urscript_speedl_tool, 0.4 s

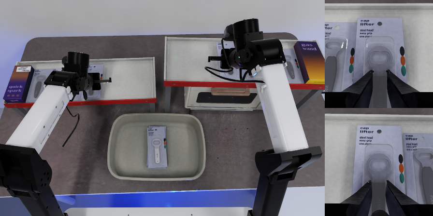R 228 592 507, 2 80 60, 100 0 -3, 18. L -263 704 500, -4 80 59, 100 1 5, 18. Camera 873, 0 88 48, 100 0 0

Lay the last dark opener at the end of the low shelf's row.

speedl(in_tool([0.003, 0.002, 0.006, 0.00, 0.00, 0.00]), a=5) # right
rq_move(255) # right
speedl(in_tool([0.003, -0.003, 0.007, 0.00, 0.00, 0.00]), a=5) # left
rq_move(255) # left
